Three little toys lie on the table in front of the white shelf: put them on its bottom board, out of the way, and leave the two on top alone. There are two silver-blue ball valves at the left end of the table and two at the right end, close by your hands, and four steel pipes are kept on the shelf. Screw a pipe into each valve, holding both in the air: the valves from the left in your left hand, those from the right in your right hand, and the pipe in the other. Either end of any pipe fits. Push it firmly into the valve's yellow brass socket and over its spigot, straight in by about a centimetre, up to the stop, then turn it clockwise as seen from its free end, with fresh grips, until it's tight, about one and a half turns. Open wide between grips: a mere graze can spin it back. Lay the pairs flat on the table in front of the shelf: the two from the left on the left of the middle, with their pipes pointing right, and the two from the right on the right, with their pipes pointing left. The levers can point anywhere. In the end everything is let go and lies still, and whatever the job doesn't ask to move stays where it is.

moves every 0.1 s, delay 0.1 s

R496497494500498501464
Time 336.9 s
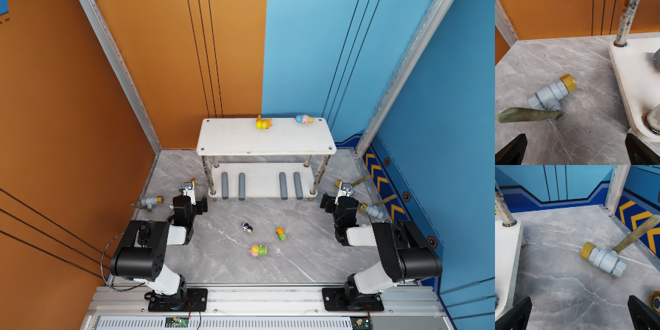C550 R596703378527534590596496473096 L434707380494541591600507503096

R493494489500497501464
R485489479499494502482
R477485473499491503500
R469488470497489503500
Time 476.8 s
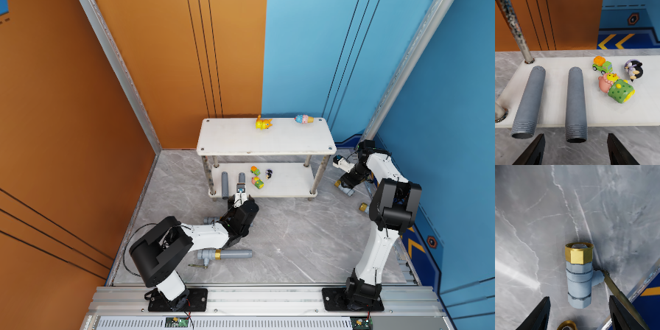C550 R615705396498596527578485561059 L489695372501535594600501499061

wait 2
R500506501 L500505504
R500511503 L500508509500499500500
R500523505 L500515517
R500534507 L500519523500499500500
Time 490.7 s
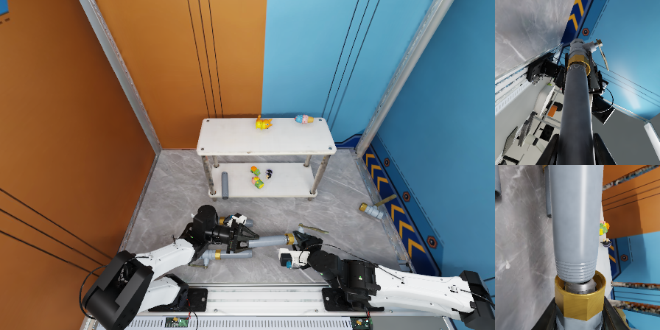C550 R540689326452540578512415551040 L507678314598510486515411542034

R497502499
R496502499500499499490
R495501499500498500490
R496500499
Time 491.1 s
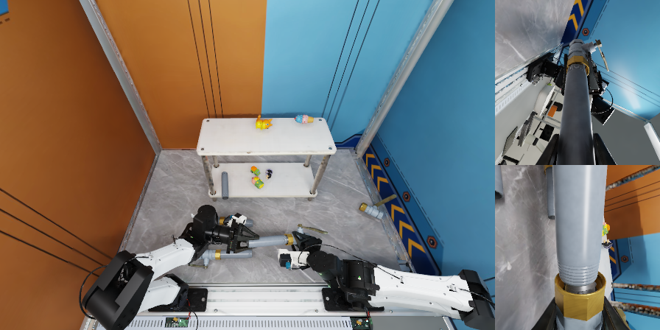C550 R539689326452540578512415551040 L507678314598510486515411542034

R495500499
R494500499501498501490
R494500499
R495499499
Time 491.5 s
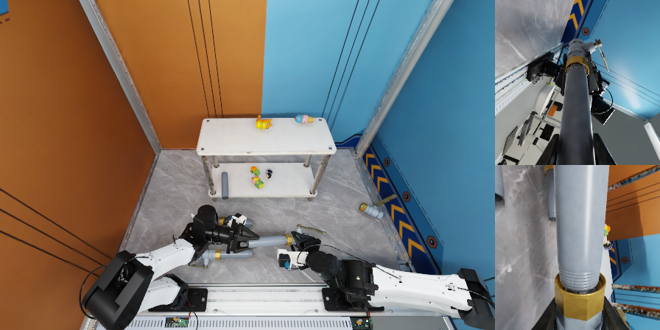C550 R538689326451540578512415551040 L507678314598510485516411542034

R492497498500500501490 L500501502
R489495497 L500503503499500499490
R489493497 L500503503
R488490496499499505490 L500501502
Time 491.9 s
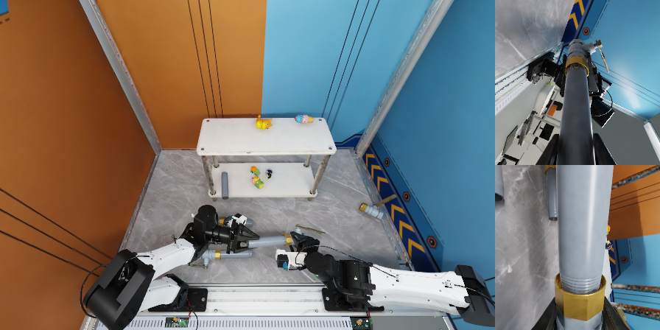C550 R537690326454541579509414550040 L507679314598510485516411543034

R487486495499497508490 L500499501
R487487496499497508490 L500499502
R488489496499496507490
R488490496499496506490
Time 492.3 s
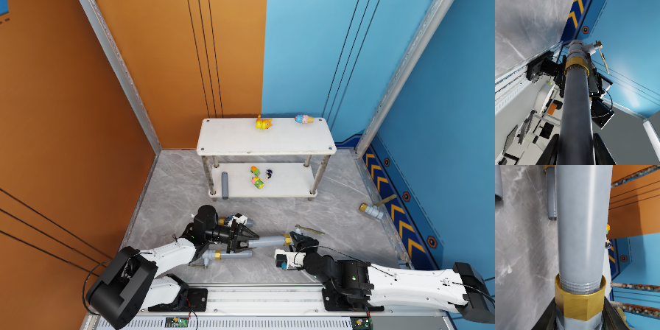C550 R537689326454540579511414550040 L507679314598509484515411543034

R488490496499496506490
R490492497499497505490 L500500501
R493494498499498504490
R495496499499499502490 L499500500
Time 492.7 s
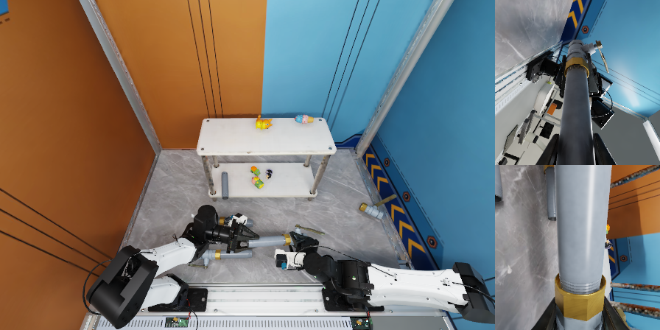C550 R537689326454540579511414550040 L507679314598509484515411542034

R496497499
R496497499
R496497499
R496497499
R496497499
R497498499
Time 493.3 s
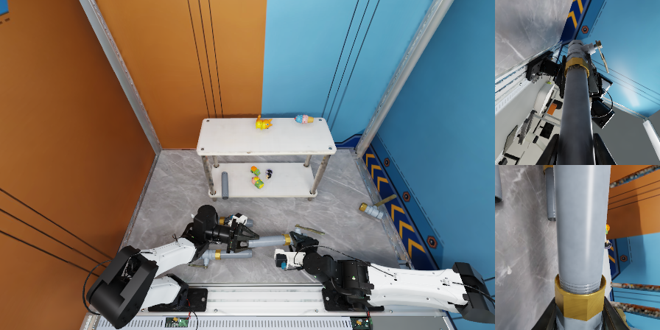C550 R537688326454540579512414550040 L507679314598509484515410542034

R497498499
R497499499
R498499499
R498499499
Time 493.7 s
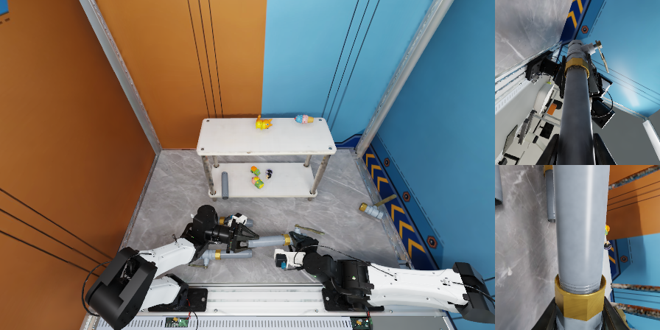C550 R536688326454540579512415551040 L506679314598509484515411542034

R498499499
R498498500
R499499500
R499498500
R499498500
R499498500
R499498500
R498498499493497500490 L501500500508503501490
R497498498485495499490 L501500500516504503490
R496497497479493499490 L501500501523506504490
R495498495476491499490 L501501501526507505490
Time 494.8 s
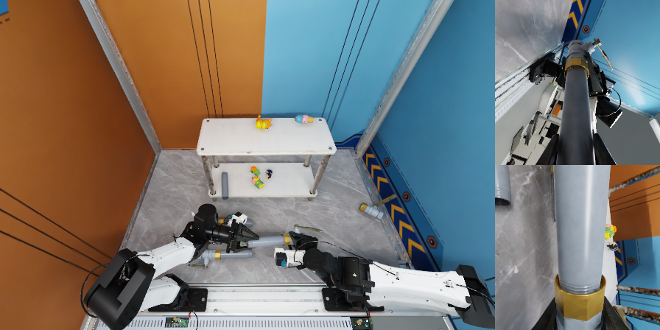C550 R536688326452550572509421560040 L506678315598512484517407532034

R494502493474491499490 L500505499527507505490
R494504492473490498490 L499506498528507506490
R494504491472489498490 L499506497529507505490
R495503491473489498490 L500504497529508505490
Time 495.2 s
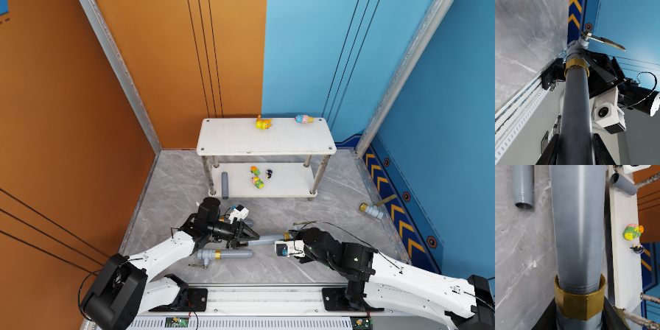C550 R536688326451569553501440580040 L506679315596520482522403505034

R496503490473490498490 L500504497529508505490
R497504489472490498490 L500504496529508506490
R498504488471491498490 L500504496529508506490
R500505487471491498490 L500504495529509506490
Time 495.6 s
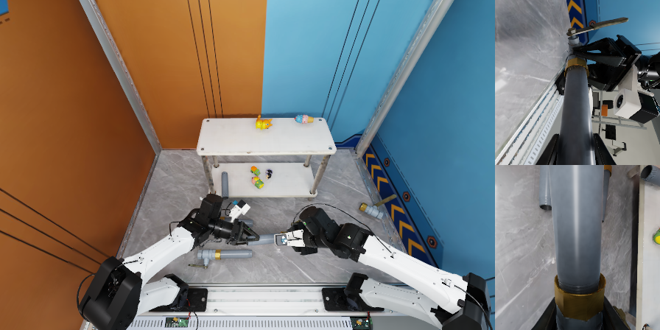C550 R536689326451582529493463592040 L505680317594530484525406476034

R500504487478494499490 L501504494520507505490
R500504487485496500490 L501503494511506503490
R501503486491498501490 L501502493504504502490
R501502487492498502490 L501502493501503502490
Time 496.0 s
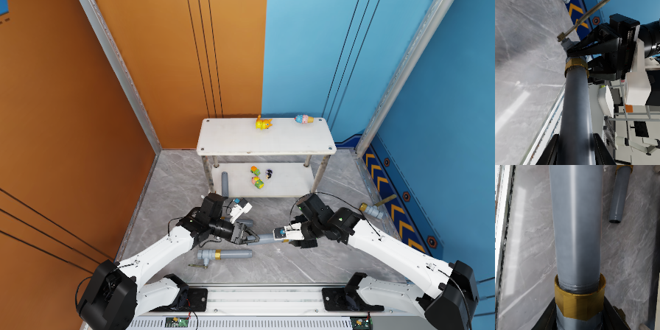C550 R536689326453586517489475596040 L505682317593535486527413458034

R501502488493498502490 L501501493499503502529
R501502488493498502490 L501501493498503502529
R500502489494498501490 L501501495498502501525
R501503489494498500490
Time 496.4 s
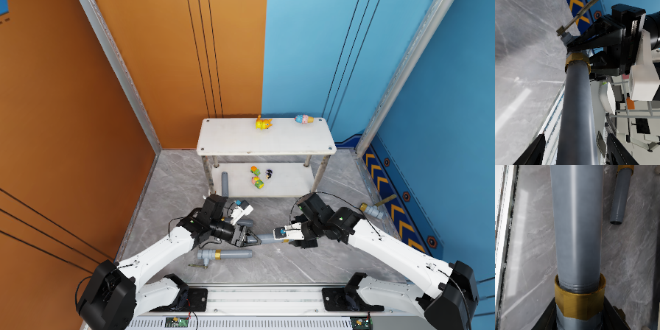C550 R535689325451586515489476597040 L505683315591537483528413459061

R503504491495499499490 L501497503
R504505492496499498490 L501497503
R504505494497500498490 L501497502502498497500
R504504496 L500497501503495496500
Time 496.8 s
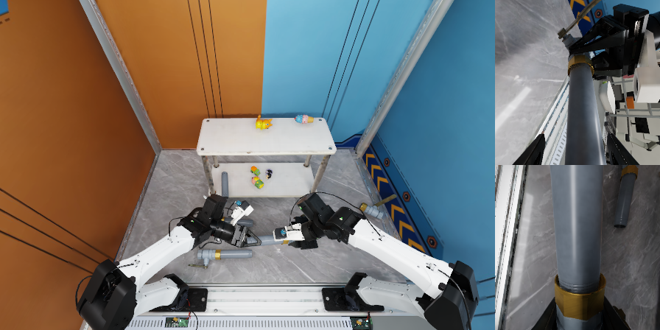C550 R535689323450586512488479597040 L505682315591537484528413459061

R503503497 L500498501504489493500
R502503498 L499500500505485492500
R501502499 L499499503505482491500
R501502499 L500496508506479490500
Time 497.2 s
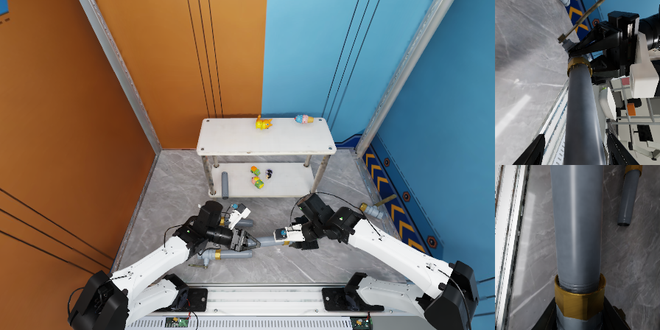C550 R536689323451586511487480597040 L505683313594532494527413458061

R501502500 L501494510505480490515
R501502499 L501494511505483491515
R501502499 L500493512482481491507
R501502499 L499495511459480491500
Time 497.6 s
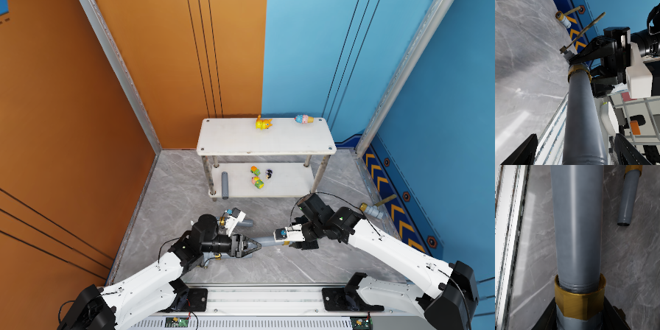C550 R536689323451586511488480597040 L506683314596525509527412461076

R501502500 L499496507441479490500
R501502500 L499499504431479489500
R501502499 L499501503427479489500
R501502499 L499501502425479488500
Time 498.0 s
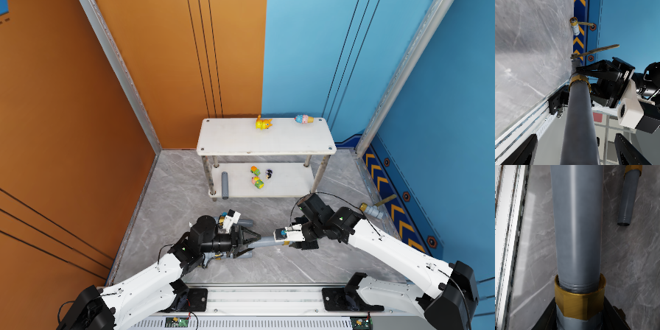C550 R536689323451586511488480597040 L507680315596524513521405522076

L498502501445485491500
L498502500465490494500
L498503500482494497500
L498503500491496498500
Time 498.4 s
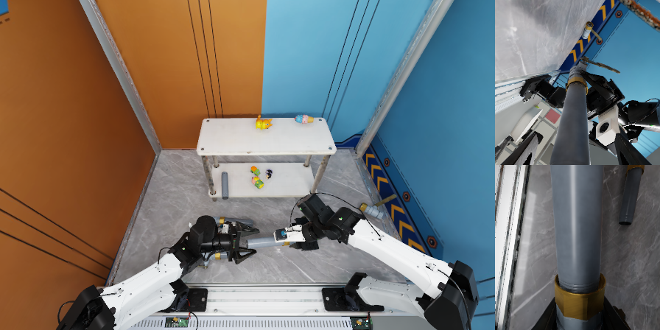C550 R536690323451587511488481597040 L507678315596524514510422562076

L498503500495497499500
L498503500497498499500
L499502500
hold
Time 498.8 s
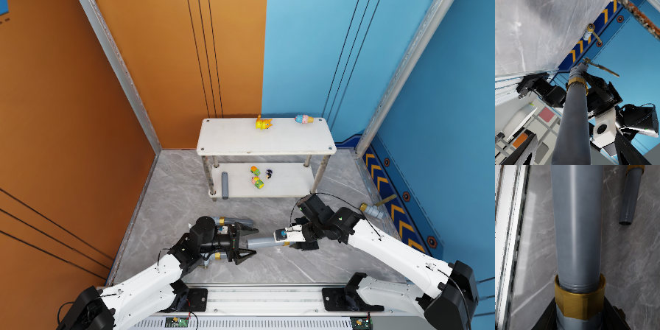C550 R536690323451587511488481597040 L507678315596524515508425566076

hold
hold
hold
hold
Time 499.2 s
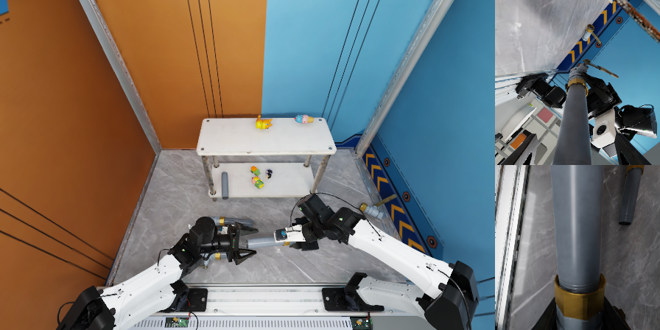C550 R536690323451586511488481597040 L507678315596524516508425566076

hold
L500499499
L501498498500500501500
L501498499500500501460
L500499500499500502460
L500500501499499502460
